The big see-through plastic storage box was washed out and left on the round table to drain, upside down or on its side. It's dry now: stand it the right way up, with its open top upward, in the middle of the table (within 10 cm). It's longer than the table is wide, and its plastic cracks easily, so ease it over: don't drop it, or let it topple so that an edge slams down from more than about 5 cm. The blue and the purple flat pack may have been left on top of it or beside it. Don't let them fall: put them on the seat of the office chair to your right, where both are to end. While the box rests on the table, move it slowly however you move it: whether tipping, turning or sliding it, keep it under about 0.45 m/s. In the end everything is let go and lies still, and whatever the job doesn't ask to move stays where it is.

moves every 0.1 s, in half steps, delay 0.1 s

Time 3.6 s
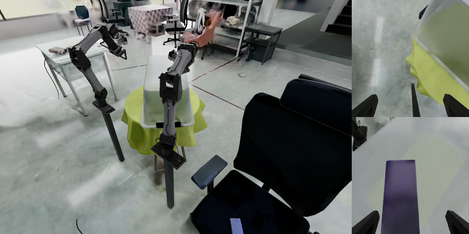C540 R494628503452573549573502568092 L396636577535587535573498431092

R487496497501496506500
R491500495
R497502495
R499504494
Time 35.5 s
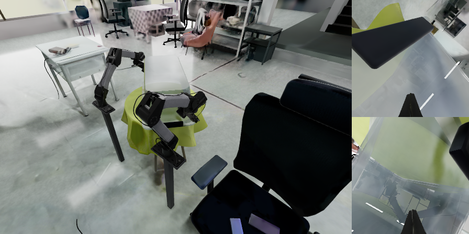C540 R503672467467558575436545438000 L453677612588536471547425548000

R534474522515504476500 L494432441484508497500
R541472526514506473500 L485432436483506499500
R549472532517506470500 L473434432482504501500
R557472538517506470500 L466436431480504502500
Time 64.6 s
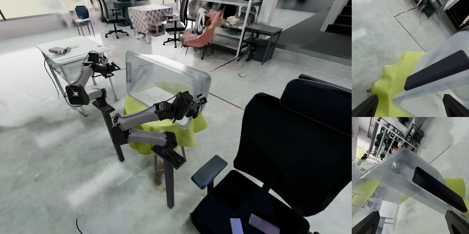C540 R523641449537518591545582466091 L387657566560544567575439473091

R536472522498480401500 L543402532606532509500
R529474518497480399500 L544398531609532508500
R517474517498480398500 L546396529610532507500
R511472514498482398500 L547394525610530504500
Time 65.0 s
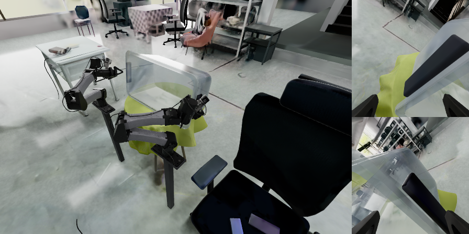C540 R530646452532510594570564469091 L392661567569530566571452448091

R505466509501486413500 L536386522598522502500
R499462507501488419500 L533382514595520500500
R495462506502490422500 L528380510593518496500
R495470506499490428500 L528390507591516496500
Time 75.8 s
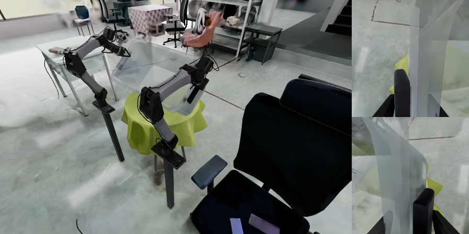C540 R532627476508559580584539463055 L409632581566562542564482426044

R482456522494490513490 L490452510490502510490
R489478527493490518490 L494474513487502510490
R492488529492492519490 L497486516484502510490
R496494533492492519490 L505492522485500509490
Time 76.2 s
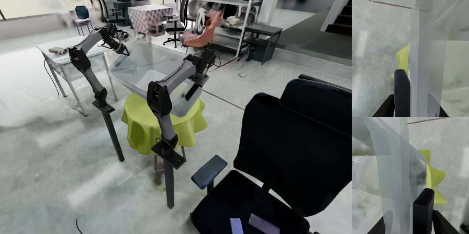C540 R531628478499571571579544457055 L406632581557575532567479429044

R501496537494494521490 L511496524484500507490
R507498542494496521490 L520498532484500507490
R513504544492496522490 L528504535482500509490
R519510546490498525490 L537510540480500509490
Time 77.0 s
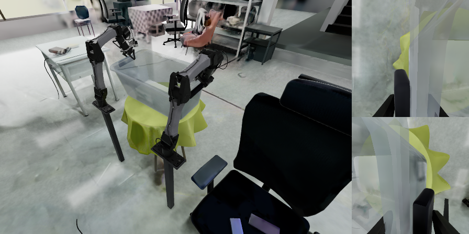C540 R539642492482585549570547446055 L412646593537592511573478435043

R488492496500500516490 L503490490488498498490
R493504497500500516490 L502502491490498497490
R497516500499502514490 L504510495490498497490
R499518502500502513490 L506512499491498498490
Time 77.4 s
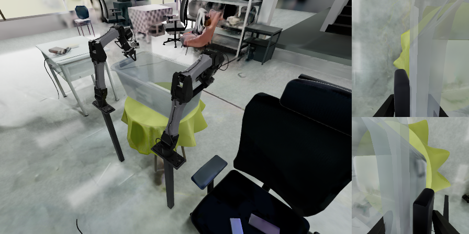C540 R539644492480586547569546444054 L412648593535593509574478436043

R500520500500502510490 L507516501490498497490
R503520500500502510490 L509516502490500497490
R506518502502502510490 L507516503493498497490
R507514503504502508490 L506512502493498497490
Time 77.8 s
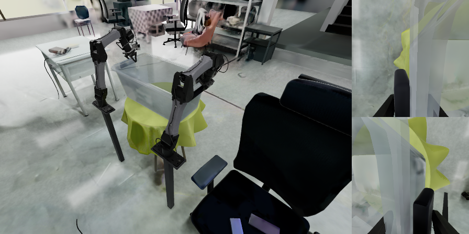C540 R539648492479587543568545443054 L413652593532594506574479436043

R506514502504502508490 L504510501494498495490
R507518501504500508490 L504510501493498497490
R509522502501500508490 L506514502493498497490
R512526502501500508490 L506514502491498495490
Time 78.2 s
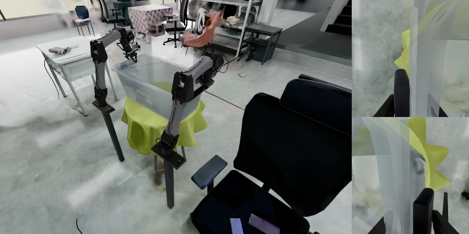C540 R539648493479588543568545442054 L413653594532595507574479436042

R512524502501500508490 L506514502491498495490
R512524502501500508490 L506514502491498495490
R512524502501500508490 L506514502491498495490
R512524502501500508490 L506514502491498495490
R512524502501500508490 L506514502491498495490
R512524502501500508490 L506514502491498495490
R512524502501500508490 L506514502491498495490
R512524502501500508490 L506514502491498495490
R512524502501500508539 L506514502491498495540
R512524502501500508539 L506514502491498495540
R507524501501500508531 L506514499490498497539
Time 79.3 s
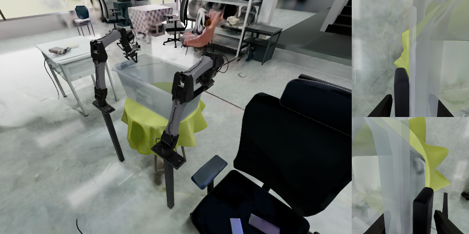C540 R540648493480587544568545443075 L413653594533594507574479436066

R496524499498500512500 L503516497490498500512
R486516499497498510500 L501514496492498501506
R487506500498498506500 L499508494494498501500
R491500498 L498502493
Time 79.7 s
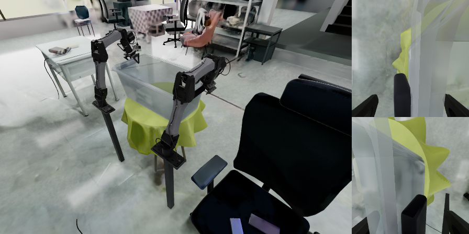C540 R542651493477586545567548443091 L414654594534594504574476437091

R493500497 L497500495
R494500495 L498500496
R494500495 L497498497
R498490493501504498500 L494488498503498497500
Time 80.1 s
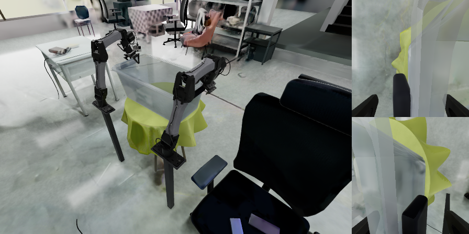C540 R541651493477586545567548443091 L414655594534594504574476438091

R502482491507506495500 L494480498507498495500
R508456483516512487500 L487454497519494487500
R512422479526518477500 L484424497530492478500
R522380469534522471500 L473386504538492472500
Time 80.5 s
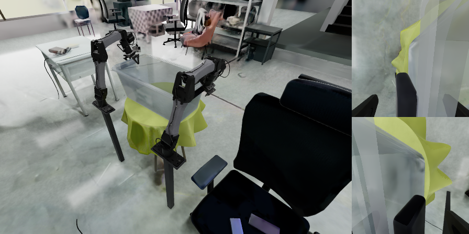C540 R540653492476586544566548442091 L413655594535594504575475439091

R531360461536522468500 L467360512542492470500
R530378466529518474500 L470374515534496476500
R525400472522514482500 L476394511528498481500
R513430484516510487500 L487428497519504489500
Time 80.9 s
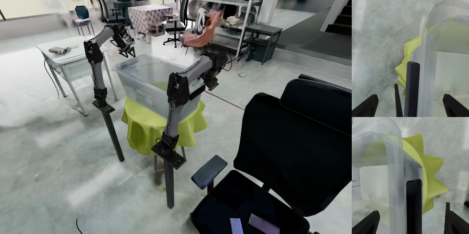C540 R545637486492581558567548443091 L408639598545586522577475441091

R501452486511506493500 L493456487512506494500
R494462488507504495500 L497466485510508498500
R494462488507504495500 L499468486510506498500
R496462489508504493500 L497466487511506496500
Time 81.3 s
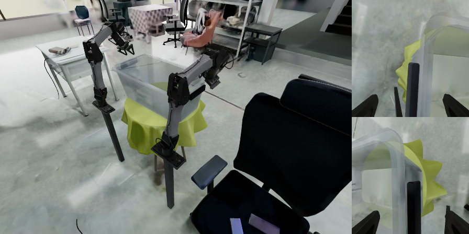C540 R546635486492580559566548443091 L407637598546586522577474441091

R498462490508504493500 L499466489513506497500
R498466493508504493500 L498468490511506496500
R499472494507504495500 L499472492510504498500
R500486497 L499482494506502499500
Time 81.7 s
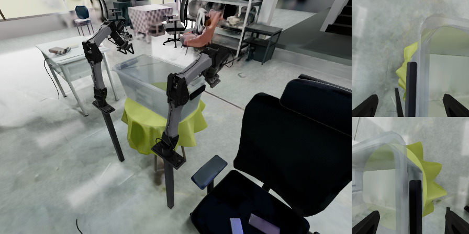C540 R546632485495579561567548443091 L407635597548585524575475439091

L498496499
R503504503 L500504500
R503506503 L502508501
R503504503 L500506503
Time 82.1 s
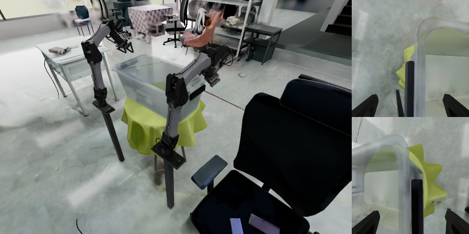C540 R545630484496578562566549443091 L407632597548584525574476438091

R503504503 L500506503
R502504504 L500506503
R503504503 L500506503
R503504503 L500506503
R503504503 L500506503
R503504503 L500506503
R503504503 L500506503
R503504503 L500506503
R502504501 L500506503
R502504501 L500506503
R502504501 L500506503
R502504501 L500506503
R502504501 L500506503
R502504501 L499506504
R502504501 L499506504
R502504501 L500504503
R502504501 L500504503
R500504500 L500504503
R500504500
R500504500
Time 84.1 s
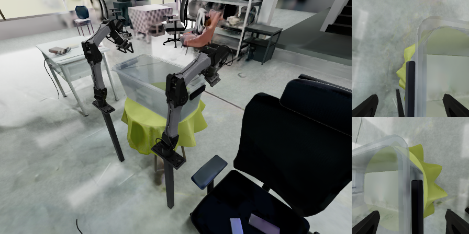C540 R545630485496578562567549443091 L407633597548584525575476438091

R500504500
R500504500
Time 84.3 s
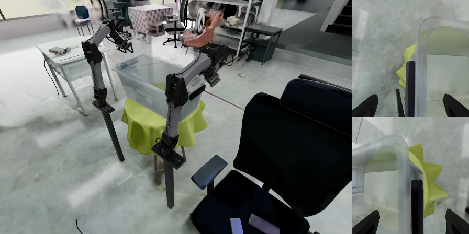C540 R545630485496578562566549443091 L407633597548584525575476438091

done
